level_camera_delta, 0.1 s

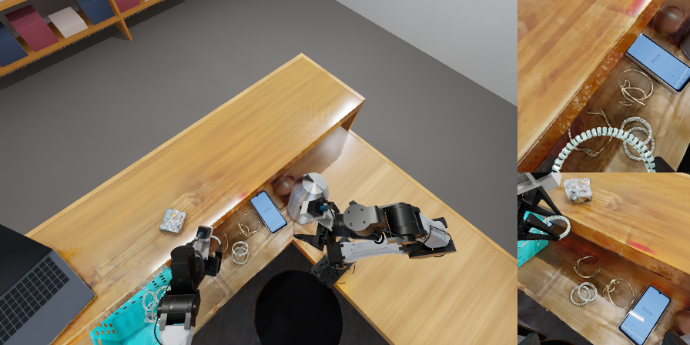R 115 706 208, -83 52 23, 27 1 96, 79. L -151 845 176, 17 67 72, 97 1 -24, 63. Camera 1092, 0 89 45, 100 0 0

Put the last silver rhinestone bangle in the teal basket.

R500500500500500500501 L485506470501503499495
